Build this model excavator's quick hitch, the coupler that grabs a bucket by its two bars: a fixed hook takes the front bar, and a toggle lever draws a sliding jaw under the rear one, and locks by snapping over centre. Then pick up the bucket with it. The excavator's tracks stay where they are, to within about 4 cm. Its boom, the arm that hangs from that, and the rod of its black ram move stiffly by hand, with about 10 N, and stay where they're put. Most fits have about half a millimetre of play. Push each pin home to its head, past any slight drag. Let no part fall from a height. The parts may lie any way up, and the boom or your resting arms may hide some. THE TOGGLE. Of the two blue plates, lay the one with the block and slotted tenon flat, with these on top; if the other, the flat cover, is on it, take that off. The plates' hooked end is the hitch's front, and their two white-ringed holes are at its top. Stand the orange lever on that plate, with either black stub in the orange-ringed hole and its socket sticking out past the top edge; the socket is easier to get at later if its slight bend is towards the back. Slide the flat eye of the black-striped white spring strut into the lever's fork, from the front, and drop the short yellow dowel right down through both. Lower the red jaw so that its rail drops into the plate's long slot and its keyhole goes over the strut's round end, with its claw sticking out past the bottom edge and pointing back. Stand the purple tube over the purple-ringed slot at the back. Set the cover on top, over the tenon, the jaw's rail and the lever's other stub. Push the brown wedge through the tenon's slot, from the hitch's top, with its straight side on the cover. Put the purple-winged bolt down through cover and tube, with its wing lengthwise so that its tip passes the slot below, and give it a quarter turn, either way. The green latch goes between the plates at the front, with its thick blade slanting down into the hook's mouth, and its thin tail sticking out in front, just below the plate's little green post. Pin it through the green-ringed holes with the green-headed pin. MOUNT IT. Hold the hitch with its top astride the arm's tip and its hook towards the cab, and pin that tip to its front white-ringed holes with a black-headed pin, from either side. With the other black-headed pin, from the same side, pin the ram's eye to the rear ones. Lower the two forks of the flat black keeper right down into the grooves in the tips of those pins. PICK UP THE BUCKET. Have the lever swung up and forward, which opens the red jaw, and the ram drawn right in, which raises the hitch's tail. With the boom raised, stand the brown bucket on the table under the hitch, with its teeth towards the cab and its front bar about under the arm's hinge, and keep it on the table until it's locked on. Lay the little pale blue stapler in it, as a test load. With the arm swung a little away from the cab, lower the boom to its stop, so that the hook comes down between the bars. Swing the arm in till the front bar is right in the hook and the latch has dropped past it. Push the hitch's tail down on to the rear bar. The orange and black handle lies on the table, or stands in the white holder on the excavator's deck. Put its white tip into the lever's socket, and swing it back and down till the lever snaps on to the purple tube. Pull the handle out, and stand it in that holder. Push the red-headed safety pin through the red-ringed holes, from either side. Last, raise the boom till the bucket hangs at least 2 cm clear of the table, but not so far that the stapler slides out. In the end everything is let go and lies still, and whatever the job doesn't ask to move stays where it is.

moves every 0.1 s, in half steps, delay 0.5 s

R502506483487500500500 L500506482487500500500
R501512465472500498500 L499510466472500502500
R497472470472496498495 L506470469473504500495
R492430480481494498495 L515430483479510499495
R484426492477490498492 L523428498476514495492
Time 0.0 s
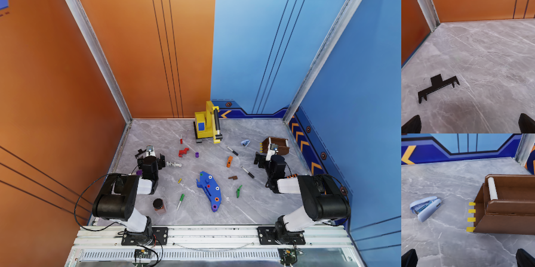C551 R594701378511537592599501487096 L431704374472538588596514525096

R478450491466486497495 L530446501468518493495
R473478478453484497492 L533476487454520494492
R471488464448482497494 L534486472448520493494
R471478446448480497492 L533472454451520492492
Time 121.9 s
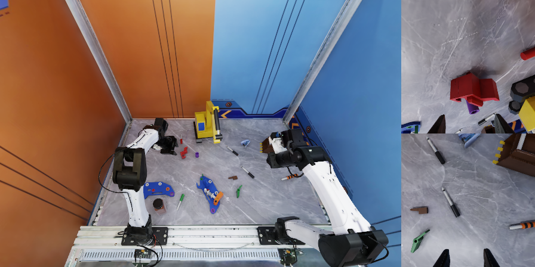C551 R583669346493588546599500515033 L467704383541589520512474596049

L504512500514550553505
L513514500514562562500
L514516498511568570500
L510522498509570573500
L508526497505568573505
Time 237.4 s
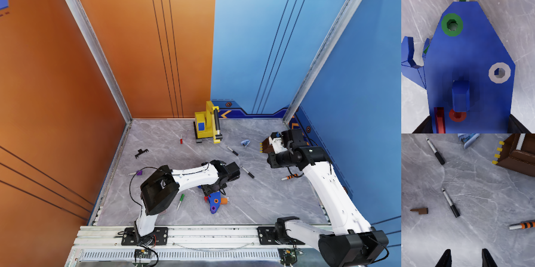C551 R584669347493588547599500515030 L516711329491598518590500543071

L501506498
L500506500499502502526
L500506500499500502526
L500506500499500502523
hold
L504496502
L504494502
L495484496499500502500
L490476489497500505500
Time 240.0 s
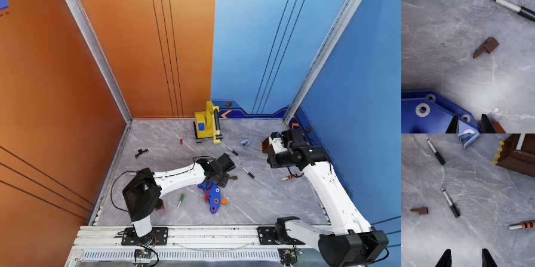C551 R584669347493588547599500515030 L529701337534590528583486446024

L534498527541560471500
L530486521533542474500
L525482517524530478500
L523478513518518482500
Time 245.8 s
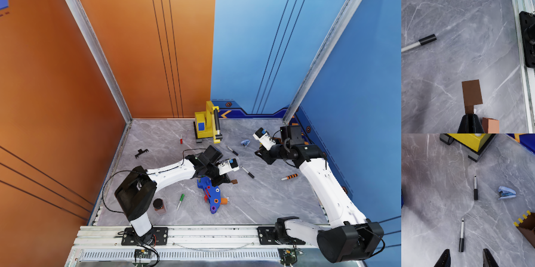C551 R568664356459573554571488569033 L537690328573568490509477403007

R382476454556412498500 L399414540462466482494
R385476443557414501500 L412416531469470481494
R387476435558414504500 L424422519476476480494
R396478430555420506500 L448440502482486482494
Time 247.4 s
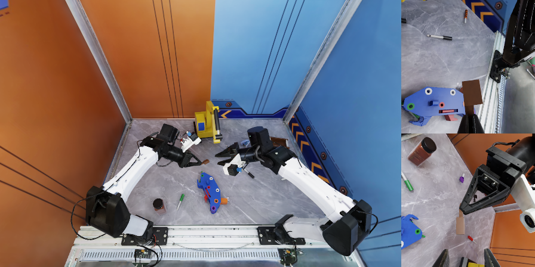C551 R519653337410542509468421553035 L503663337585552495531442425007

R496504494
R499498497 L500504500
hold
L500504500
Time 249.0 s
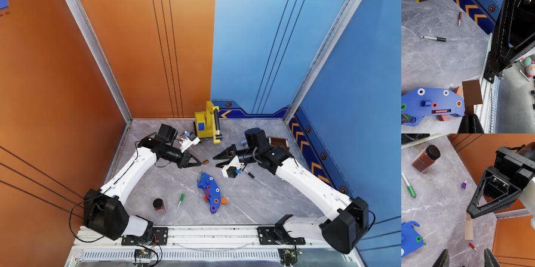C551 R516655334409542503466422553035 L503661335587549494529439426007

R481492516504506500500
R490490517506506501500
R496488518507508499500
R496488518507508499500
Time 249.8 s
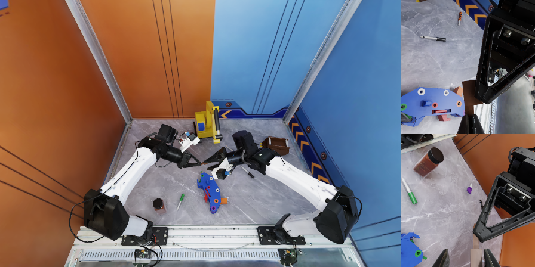C551 R508660334410544500463424553035 L503661335587549494529439426007

R499496506
hold
hold
hold
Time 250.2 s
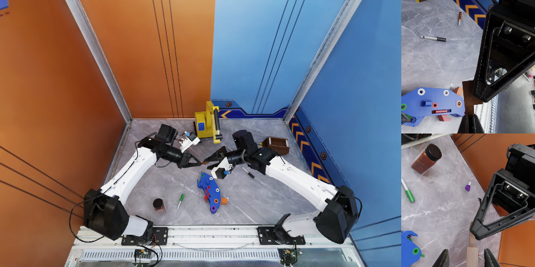C551 R508659335410544502464423553035 L503661335587549494529439426007

hold
R501500498500500500465
R501502498500500500465
R501502498500500500485
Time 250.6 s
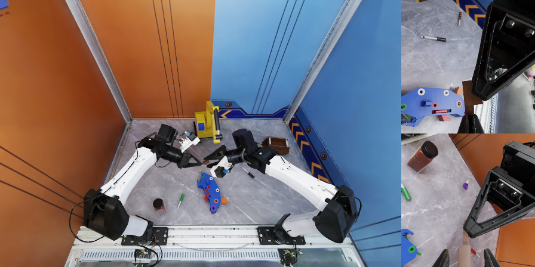C551 R507658336410544503464423552035 L503661335587549494529439426007

R501498498502500501491
R501500498500500500491
R500500500500500500491
hold
hold
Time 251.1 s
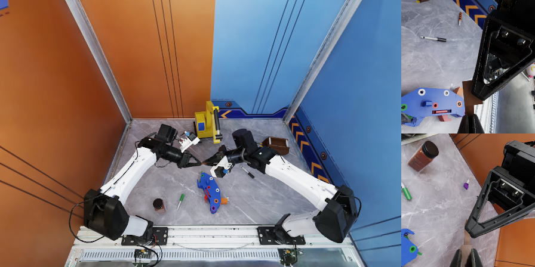C551 R507659336410544503464423553010 L503661336587548494529439426007

hold
hold
L500500500499500502528
L500500500499500502528
L500500500499500502521
L499500502
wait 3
L486494489499504502500
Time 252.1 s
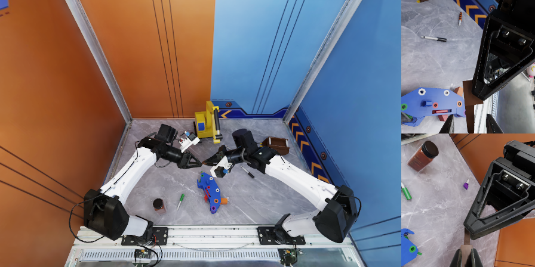C551 R507659336410544503464423553010 L502661336587549494529439426034

L471492477496510503500
L442492501498496514500
L418498532501480525500
R506514492489498495491 L403522540502464541500
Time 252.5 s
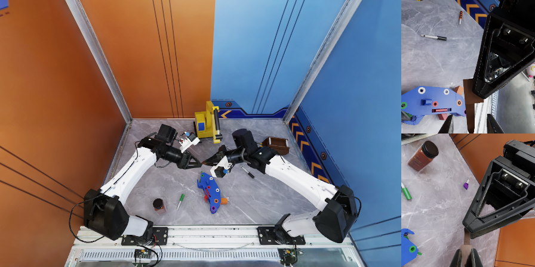C551 R507659336410544503464423553010 L502661335587549494529439426034

R513528486478496491491 L399548534500454555500
R527552486457498484491 L393560524500446564500
R536568486438498477491 L382556523502438565500
R543578498428500474491 L367552523503428563500
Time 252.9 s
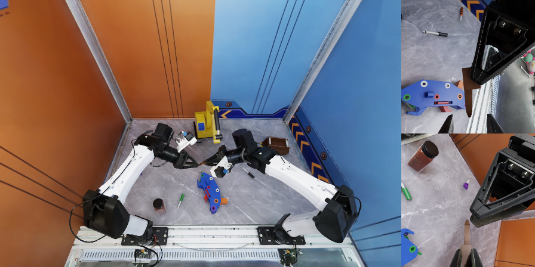C551 R507659336410544503464423553010 L497659336585552495532441426034

R545582504425502475491 L358548527505420563500
R544596501426500478491 L359536525508420557500
R544604497429500481491 L362522525512422553500
R543610489430500484491 L380510520513430542500
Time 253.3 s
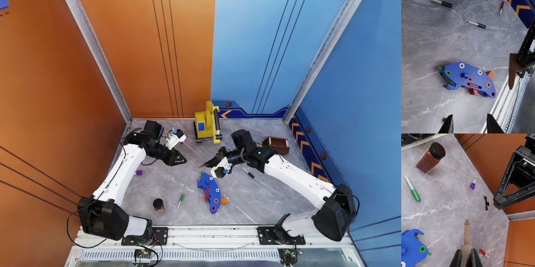C551 R509663336413549499460430559010 L483664341569572513560455434034

R541610484432500485491 L396506514512440535500
R532600489442500492491 L427504509511456523500
R525590494453502495491 L450504507508468515500
R518562486466500501491 L470502508507478508500
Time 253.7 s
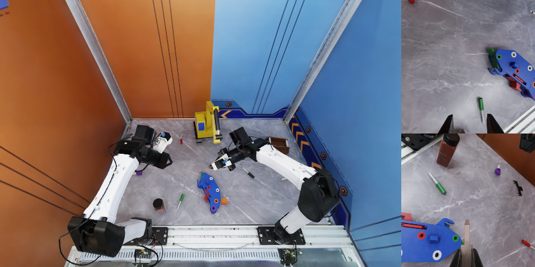C551 R515677341420558486456459580010 L464669343536587534588480457034

R512538479474500503491 L480502510505484503500
R507514477481498507491 L487502509506488501500
R505504476483500507491 L489504508504490500500
R508504475482500505491 L492504507504492500500
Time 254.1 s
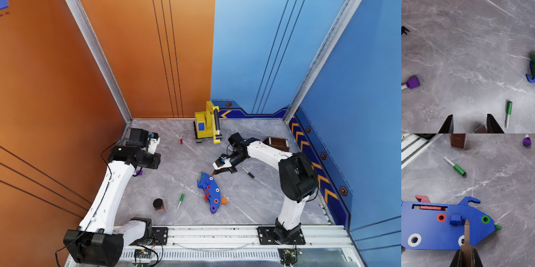C551 R520698343426561471456488589010 L450670344512589544598497479034

R508504475482500505491 L492502507504492500500
R508504475482500505491 L494502508504494500500
R508504475482500505491 L495500506
R507504477483500503491 L498500504
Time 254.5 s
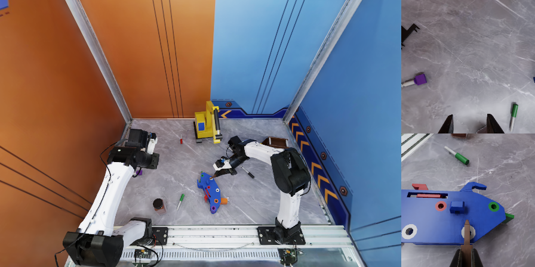C551 R522704344427560468456494590010 L448670344508589545599500483034

R506502483487500500491
R503500488491500500491
R503500493
R502500496
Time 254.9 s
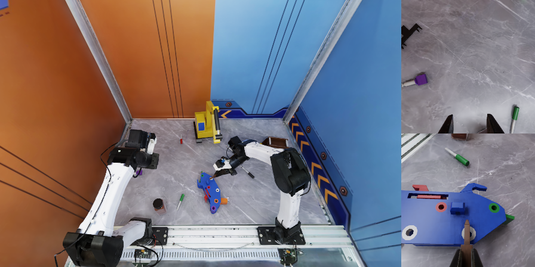C551 R521704343426559468456494590010 L448670344507589546599500486034

hold
hold
hold
R496506503504500497491
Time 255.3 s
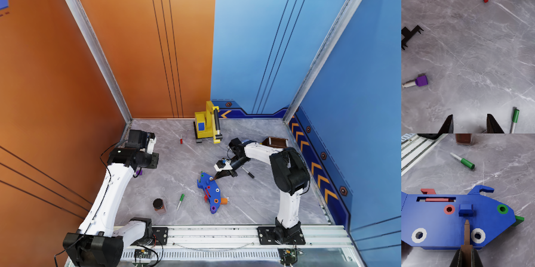C551 R522705341425556464456499590010 L447670345506588547599500487034

R496510505504502495491
R494512499505502494491
R492512498505500494491
R493508501505500494491
R494504504507500495491
R496504505507500495491
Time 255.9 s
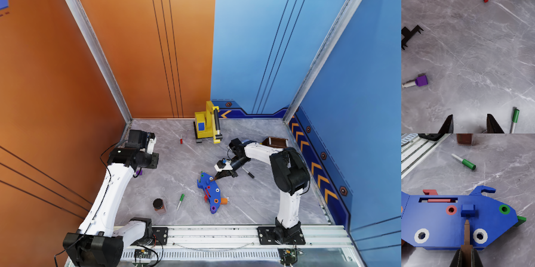C551 R522705340425555464456500590010 L447670345506588547599500487034

R495504506507500495491
R496504505507500495491
R496502505507500495491
R497502505507500495491
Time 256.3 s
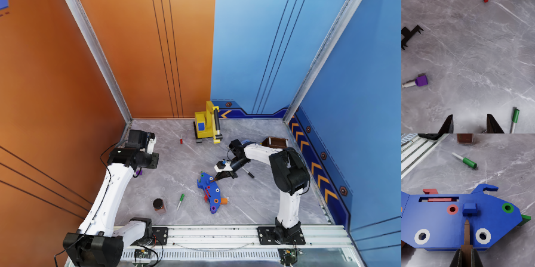C551 R522706340425555463457502590010 L447670345506588547599500487034

R500502504506500496491
R500500504505500498491
R500500504505498498491
R500500504505498498491
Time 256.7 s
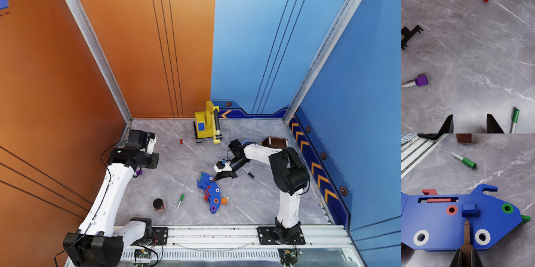C551 R522706340425556464457502590010 L447670345506588547599500487034

R502500505
R503500504
R501500503
hold
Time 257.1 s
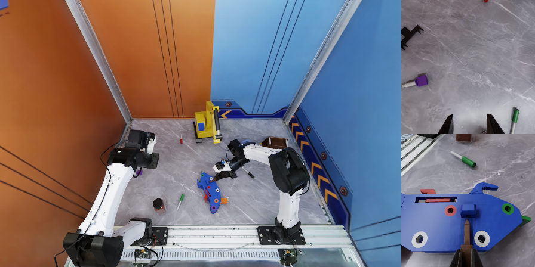C551 R521706340426556464457502590010 L447670345506588547599500487034

R501500503
R500500504
R501500503
hold
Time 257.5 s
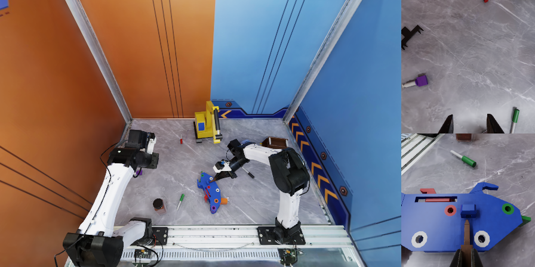C551 R521706340426557464457501590010 L447670345506588547599500487034

hold
hold
R498500499
R496500500
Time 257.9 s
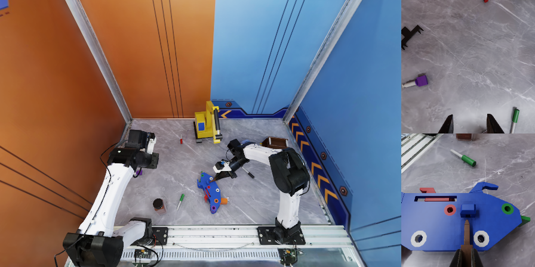C551 R521706340427558465457500590010 L447670345506588547599500487034

R494498499
R492498498
R489498495
R487498494
R486500493
R486500491
R488500492
R493500492
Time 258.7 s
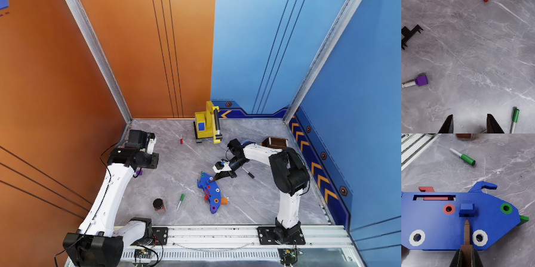C551 R521706340427558465456499590010 L447670345506588547599500487034

R495500493
R495500493
R488500492
R482500491497504501491
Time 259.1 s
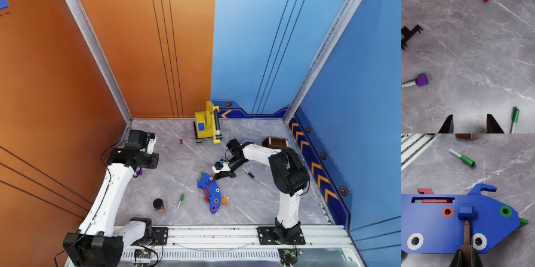C551 R520706340427558465456499590010 L447670345506588547599500487034

R477500489
R474500485
R473500483
R474500481494502504491
R479500479494500504491
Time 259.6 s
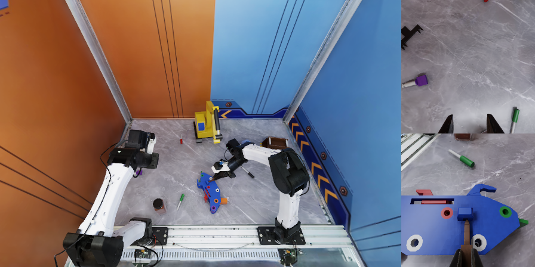C551 R519706340427559465457499590010 L447670345506588547599500487034

R483500476494498504491
R490500480492498503491
R493500481492498503490
R497500483493500501491
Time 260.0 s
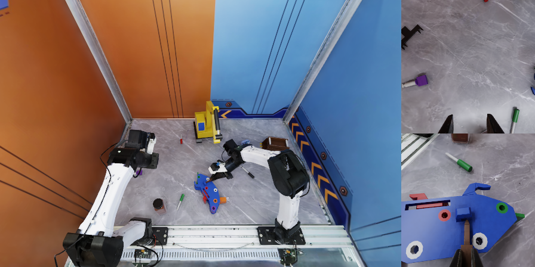C551 R516706339427559467458498591010 L447670345506588547599500487034

R499500484493500501491
R499500484493498501491
R499500484493498501491
R501500485493498501491
